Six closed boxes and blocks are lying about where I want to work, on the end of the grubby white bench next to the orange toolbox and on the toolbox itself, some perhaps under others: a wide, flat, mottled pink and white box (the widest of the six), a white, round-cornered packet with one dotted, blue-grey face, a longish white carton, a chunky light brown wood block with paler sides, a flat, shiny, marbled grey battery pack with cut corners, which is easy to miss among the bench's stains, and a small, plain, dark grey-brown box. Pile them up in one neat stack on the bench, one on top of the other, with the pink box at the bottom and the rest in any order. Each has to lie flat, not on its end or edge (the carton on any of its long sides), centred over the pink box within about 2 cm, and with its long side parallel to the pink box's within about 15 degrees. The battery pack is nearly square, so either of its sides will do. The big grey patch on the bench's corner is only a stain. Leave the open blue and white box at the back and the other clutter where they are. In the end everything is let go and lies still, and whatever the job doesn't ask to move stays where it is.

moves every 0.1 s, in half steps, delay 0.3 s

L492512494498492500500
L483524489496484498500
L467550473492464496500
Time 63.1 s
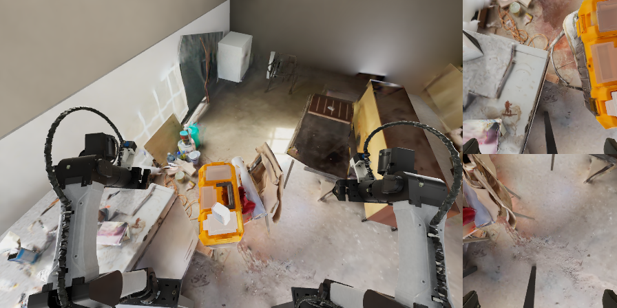C548 R597637332504588547600498495093 L419639342502588547600500496093

L450562462492444494500
L438568457492424494500
L434568459494412494500
L434566463496406496500
L434568463496402498500
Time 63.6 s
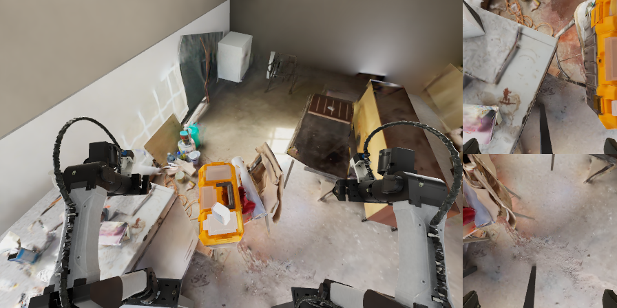C548 R597637332504588547600498495093 L415649338497592540599498512093

L434564463500400502500
L434562461500398504500
L432564459502396508500
L428566457504396510500
L424574455505398512500
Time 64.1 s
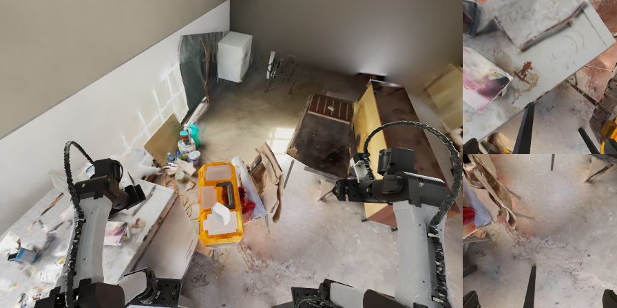C548 R597637332504588547600498495093 L403666329479595524574499567093

L422578453505398516500
L424578461505416516500
L428578467505432516500
L441558479505456514500
L454538490505476512500
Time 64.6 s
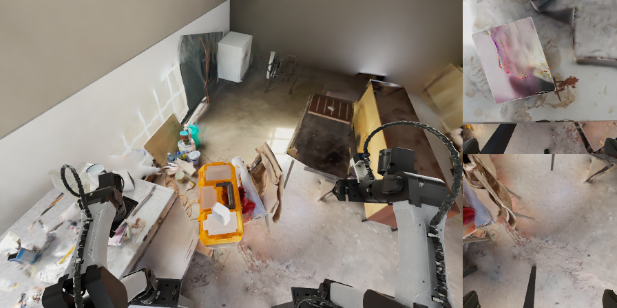C548 R597637332504588547600498495093 L393681321466594508529502596093

L470516499504488508500
L482506499500494506500
L490502494498496504500
L495504488494496502500
L495504486494496502500
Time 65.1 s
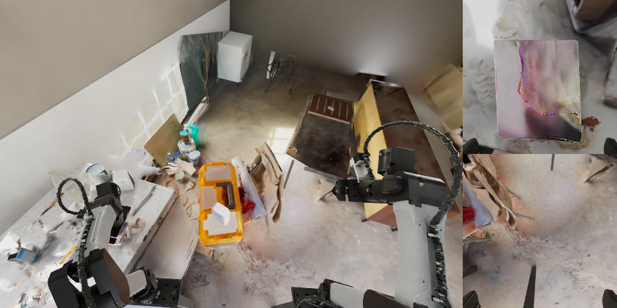C548 R597637332504588547600498495093 L384691319460592503507499600093

L497504484492496502500
L497504484494496500500
L499504486494498500500
L501504488
L504502492
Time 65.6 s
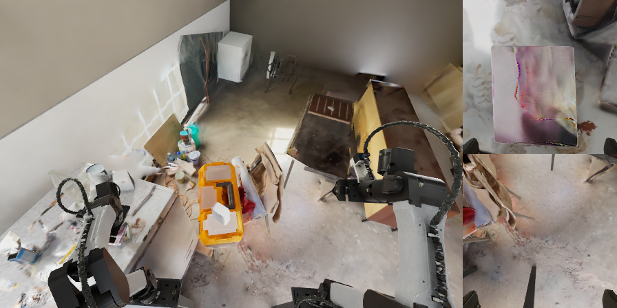C548 R597637332504588547600498495093 L383691319459591504506499600093

L502502496
hold
hold
hold
L486504503502500500500
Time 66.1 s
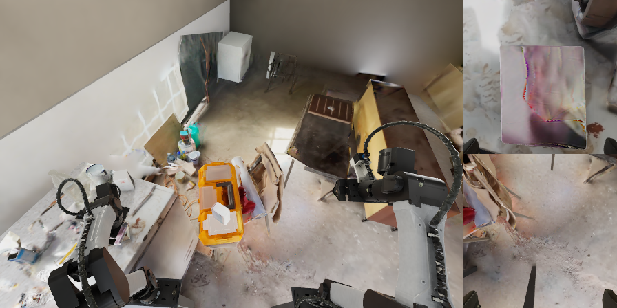C548 R597637332504588547600498495093 L383691317459591501505501600093

L470510505504498502500
L456514508
L451516516508502504500
L465508520508506504500
L481502523508508502500
L495506522508508500500
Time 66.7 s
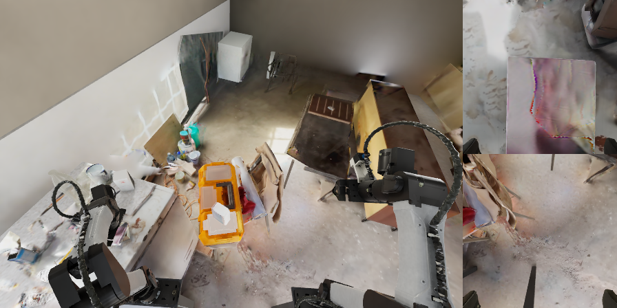C548 R597637332504588547600498495093 L379693316458591499501502600093

L499516520506506500500
L499522516506506498500
L499522516506506498500
L499512518508506500500
L497504518508504500500
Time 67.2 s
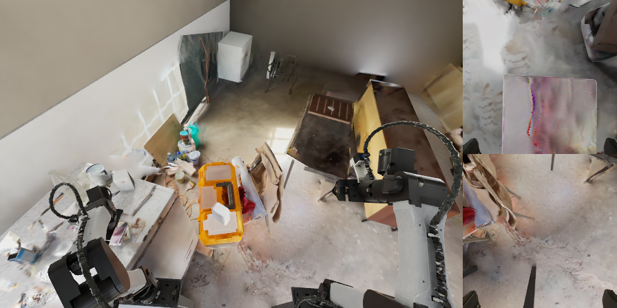C548 R597637332504588547600498495093 L376695316457590500501501600093

L497500518508504500500
L499498516506504500500
L499500516506504500500
L499500516506504500500
L499500514506504500500
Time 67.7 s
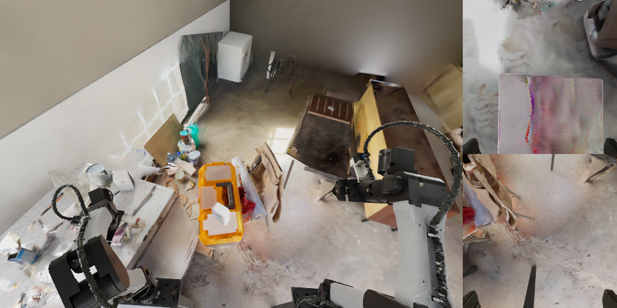C548 R597637332504588547600498495093 L376698316457590500502501600093

L500500510
L500500506
hold
hold
hold
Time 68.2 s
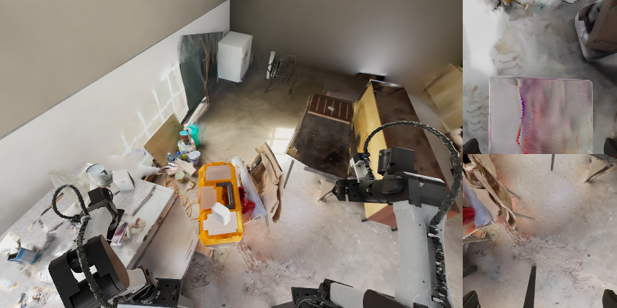C548 R597637332504588547600498495093 L375697318457590503503498600093

hold
L504514496494500496500
L506528494488500493500
L506530492488500491500
L504526492490500492500
L502510496494500496500
L502504498
L500500498
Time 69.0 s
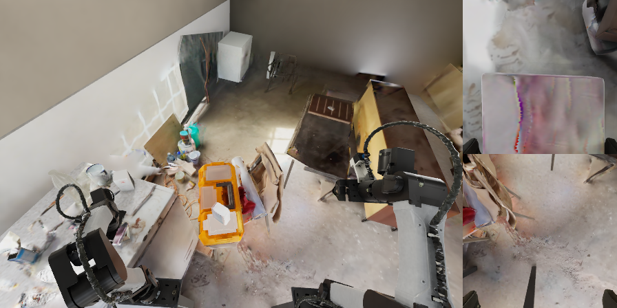C548 R597637332504588547600498495093 L376702318461592499504503600093

hold
hold
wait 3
L498496500500500500460
L498496502502500502460
L498496502502500502460
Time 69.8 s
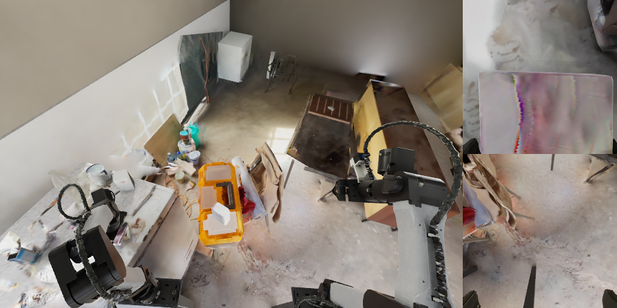C548 R597637332504588547600498495093 L376703317462592497504504600093

L498496502502500502460
L498496502502500502460
L498480502508500506490
L498462502515500511490
L509432530521510515490
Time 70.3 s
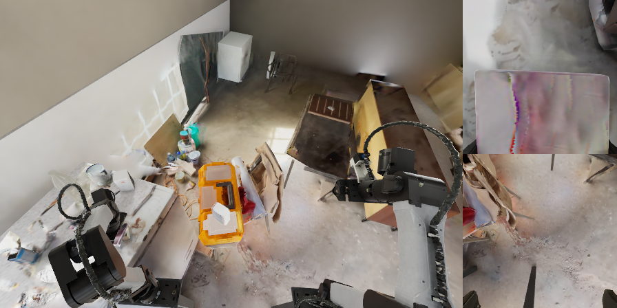C548 R597637332504588547600498495093 L376703317462593497504505600085

L523412557525520517490
L547442604510546510490
L558474641500564504490
L563520653492578500490
L563554649488582497490
L552560628494572496490
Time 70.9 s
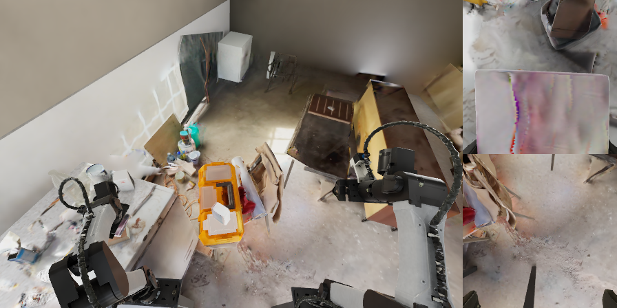C548 R597637332504588547600498495093 L381692328457590512519496598085

L543552620500562498490
L526530597508542500490
L518516579512528499490
L508500554514514501490
L504492540512508501490
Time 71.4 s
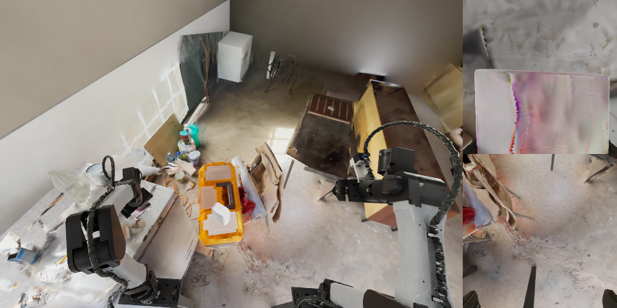C548 R597637332504588547600498495093 L393704350469593518560505580085

L501490530510504502490
L501492526510504502490
L501494524508504502490
L501496522508502500490
L501496518506502500490
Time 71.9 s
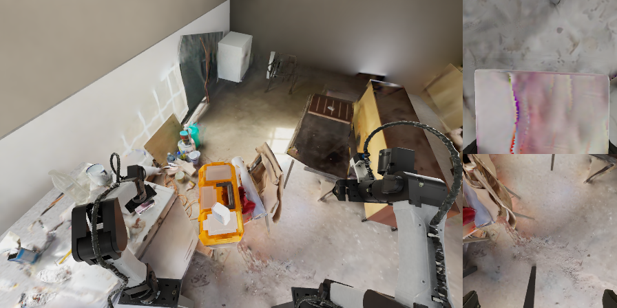C548 R597637332504588547600498495093 L394706355471593522566504575085

L501496514
L500496508
L500498504
hold
hold
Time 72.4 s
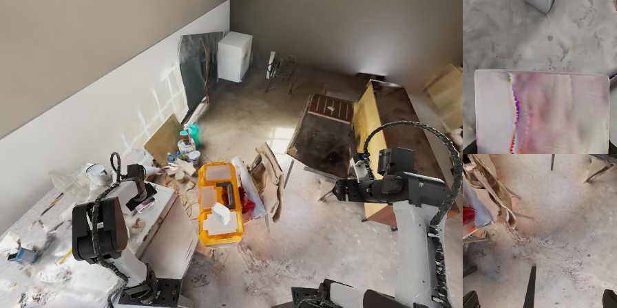C548 R597637332504588547600498495093 L395705358471592525567501574085

hold
L500518498
L502534496498496498490
L502544494
L503550488496496498490
L505540484
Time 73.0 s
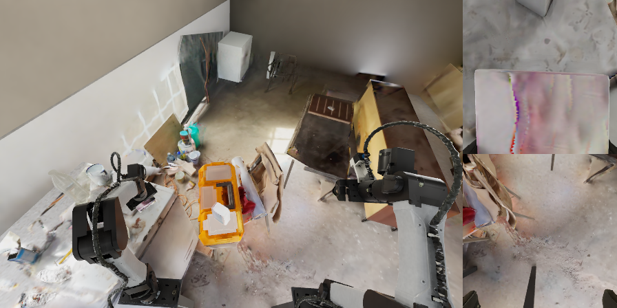C548 R597637332504588547600498495093 L394706359471592526567501574085

L503530486
L503520488
L503516486
L503518482
L503518480496496498490
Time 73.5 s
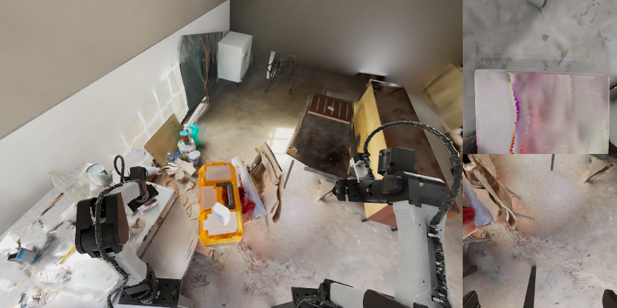C548 R597637332504588547600498495093 L395711360471592525567501574085

L503518480496496498514
L503516480496496498509
L503512484496496498508
L501508488
L502506490
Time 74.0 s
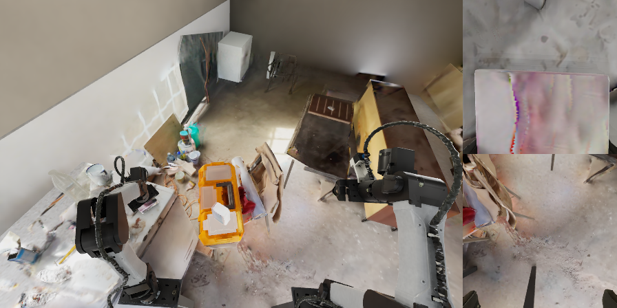C548 R597637332504588547600498495093 L395712360471592526567500574089

L502506490
L502504492
L500500496
hold
hold
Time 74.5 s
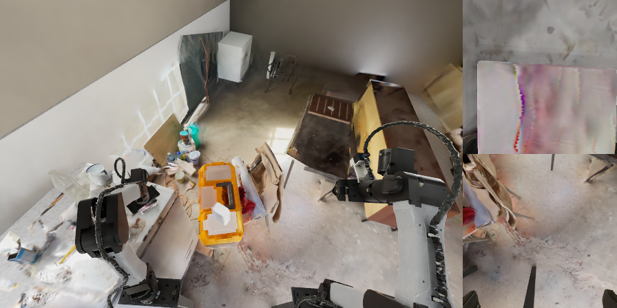C548 R597637332504588547600498495093 L395713358471592525566501575092

L504486494502502500500
L508472492506504502500
L519432479516506505500
L529392471526508507500
L518384457528488503500
L500396448524466499500
L479444437514442489500
L471480427503428484500
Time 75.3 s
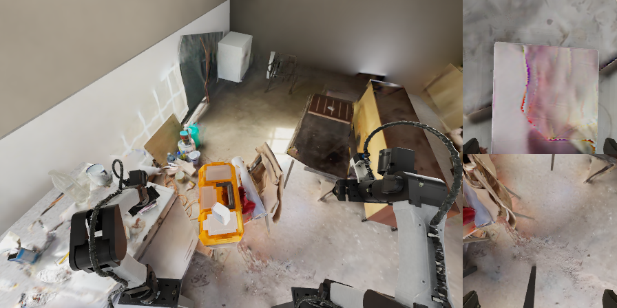C548 R597637332504588547600498495093 L398703354470590532567496574092

L463496426501416482500
L461492428503412484500
L459482434509408488500
L457474440514408491500
L453468442516408495500
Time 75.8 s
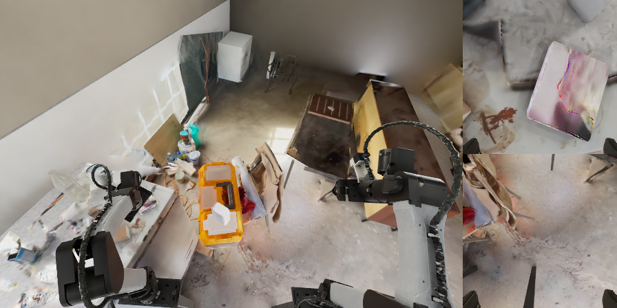C548 R597637332504588547600498495093 L395694344465589528537486592092

L451470438516408499500
L453484438512424501500
L453498440510438504500
L464506456508462504500
L474516465504480504500
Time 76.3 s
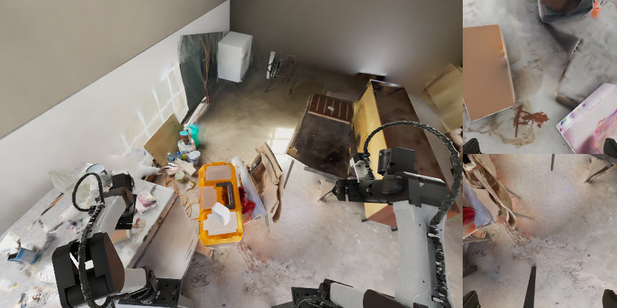C548 R597637332504588547600498495093 L388693332460591511483481597092

L485510483502492504500
L488500495504496504500
L490492500504498506500
L492492498
L494492498
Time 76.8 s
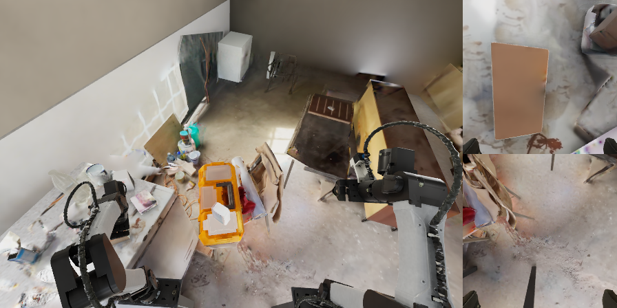C548 R597637332504588547600498495093 L383696324458591504464479591092

L494492496
L494492496
L496496496
hold
hold
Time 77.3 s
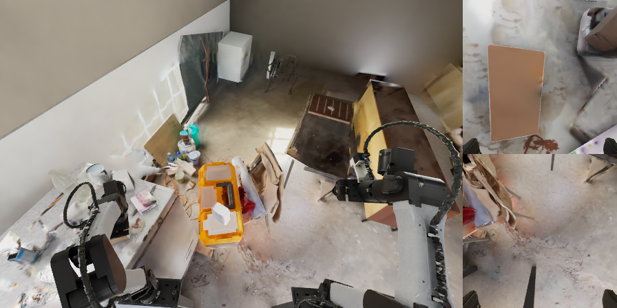C548 R597637332504588547600498495093 L383696324457590505464477590092

hold
hold
L482510491496500496500
L461520482494502494500
L457530480490504492500
L467540487487508489500
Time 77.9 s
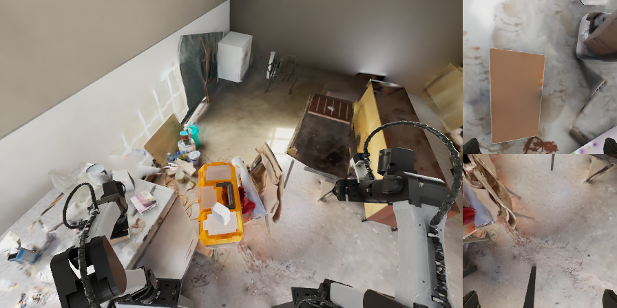C548 R597637332504588547600498495093 L382695324456590505463477590093

L490544498487512487500
L502542502489510484500
L514554499485510483500
L518568493479506479500
L522572489477506477500
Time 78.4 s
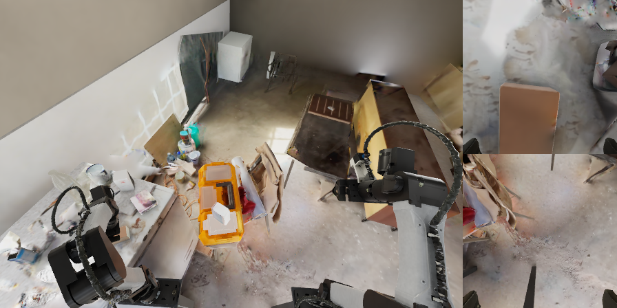C548 R597637332504588547600498495093 L374700319458591497461485591093

L521566487479504479500
L516540495489504484479
L512522499496504490479
L510512504498504492488
L510512502498504492500
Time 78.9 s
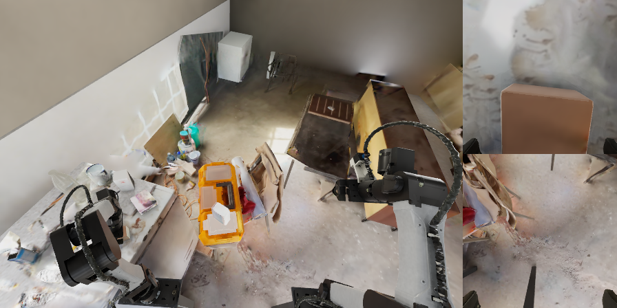C548 R597637332504588547600498495093 L376711317466593486461500592084

L512512501498504492500
L512512501498504492500
L510510502498502492500
L508506502500502494500
L506502502500502496460
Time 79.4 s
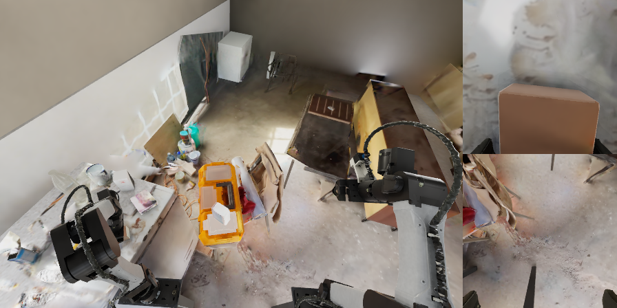C548 R597637332504588547600498495093 L376712317467593486462500592072

L504498500500500498460
L502498500500500500460
L502498498500500500460
L502498498498500500460
L500484498504500504490
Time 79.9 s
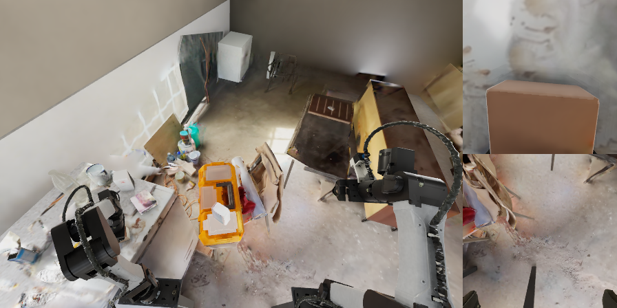C548 R597637332504588547600498495093 L377713317469594486462501593054

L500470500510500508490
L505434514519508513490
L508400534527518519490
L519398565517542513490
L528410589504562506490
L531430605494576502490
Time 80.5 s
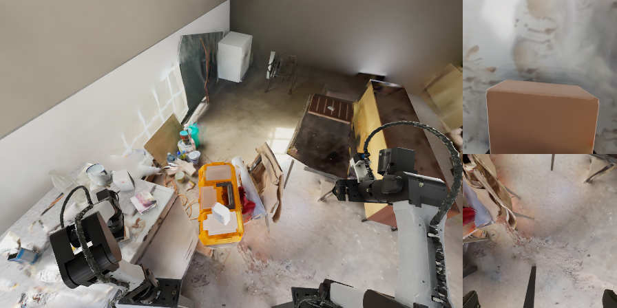C548 R597637332504588547600498495093 L378706318466594494465494593054

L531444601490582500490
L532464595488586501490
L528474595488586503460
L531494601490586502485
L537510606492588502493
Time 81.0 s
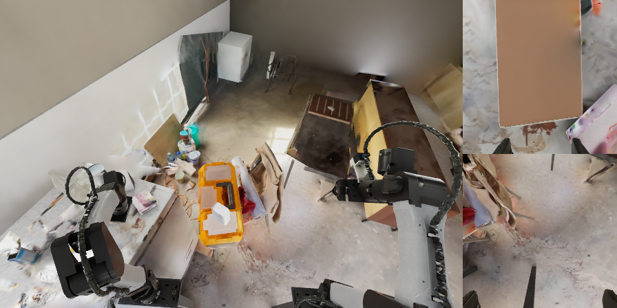C548 R597637332504588547600498495093 L385693334466594508505494600030

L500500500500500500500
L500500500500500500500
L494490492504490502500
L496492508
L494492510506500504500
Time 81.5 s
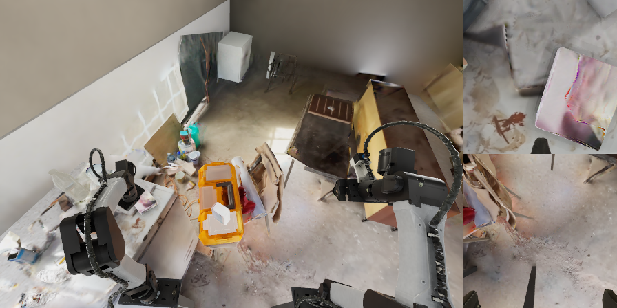C548 R597637332504588547600498495093 L391694346472595512543502590000

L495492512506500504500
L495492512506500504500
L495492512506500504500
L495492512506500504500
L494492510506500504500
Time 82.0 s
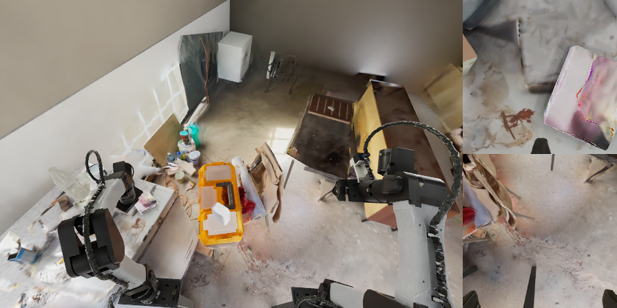C548 R597637332504588547600498495093 L391694344473596510541502591000

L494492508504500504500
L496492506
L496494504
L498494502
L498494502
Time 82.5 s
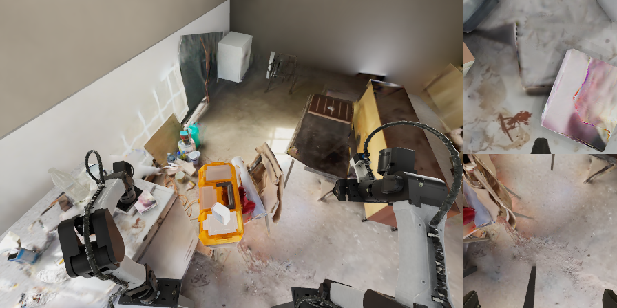C548 R597637332504588547600498495093 L390694345472595511541501591000

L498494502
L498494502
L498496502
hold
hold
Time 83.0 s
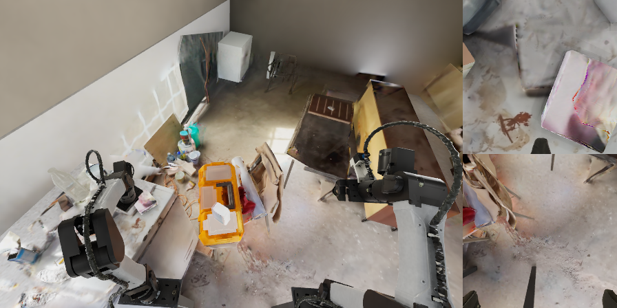C548 R597637332504588547600498495093 L390693346471595512541501591000

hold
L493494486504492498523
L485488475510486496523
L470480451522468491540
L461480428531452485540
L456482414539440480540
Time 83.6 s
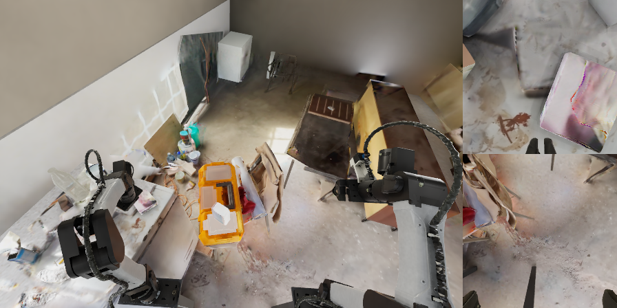C548 R597637332504588547600498495093 L390692346471595513541500591014

L458482418547434480523
L458480422553432482509
L457480424557432483500
L453490436549446486500
L448502446542460488500
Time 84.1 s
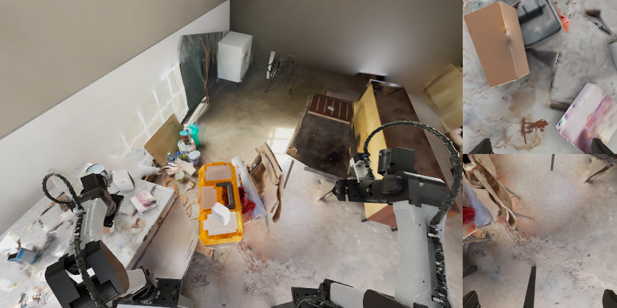C548 R597637332504588547600498495093 L379684330467591525507476597075

L461522480526480491500
L476538505516494491500
L493534520510504494500
L499530518508504492500
L503524514506504494500
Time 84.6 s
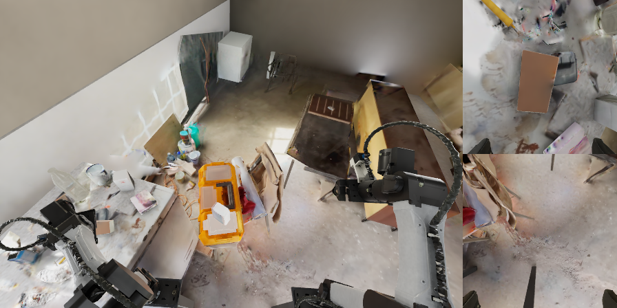C548 R597637332504588547600498495093 L367680315458585534474454585075

L504522510504502494500
L506522510504502494500
L506524506502502492500
L506522506502502492500
L504512504
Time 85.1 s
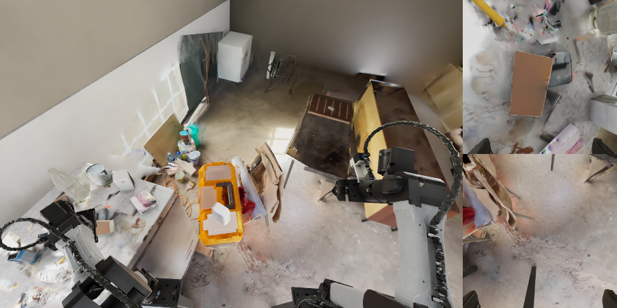C548 R597637332504588547600498495093 L366681317459583537475451584076

L502504504
hold
hold
hold
hold
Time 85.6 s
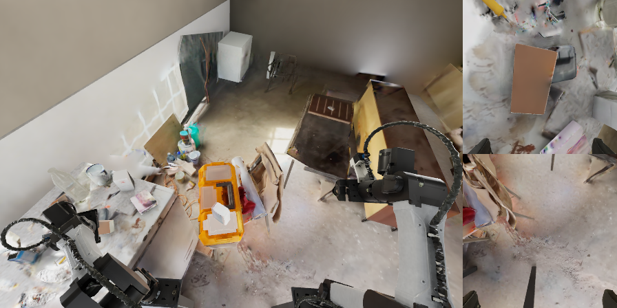C548 R597637332504588547600498495093 L367684318462585538475451584076

L492522502500504504507
L486542507502508508507
L479566513504514510500
L469572517507518516500
L461558524509516518500
L461540528509514520500
L461520530509510518500
